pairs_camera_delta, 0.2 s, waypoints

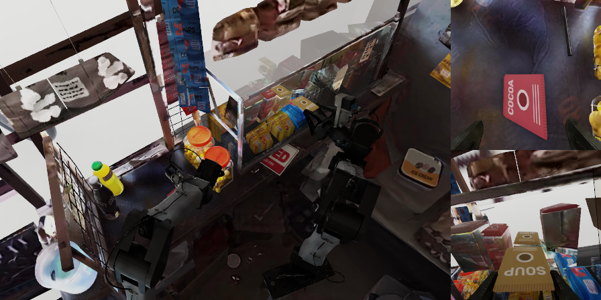R 269 -124 910, -61 -70 37, 76 -40 51, 55. L -140 151 1004, -41 13 90, 68 -61 40, 89. Camera 970, -1 -56 -83

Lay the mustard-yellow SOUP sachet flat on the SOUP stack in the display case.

R: position x=+2 y=-2 z=+5 rotation rx=+0.0 ry=+0.2 rz=+0.4 grip=-8 | L: position x=+0 y=+0 z=+0 grip=+1
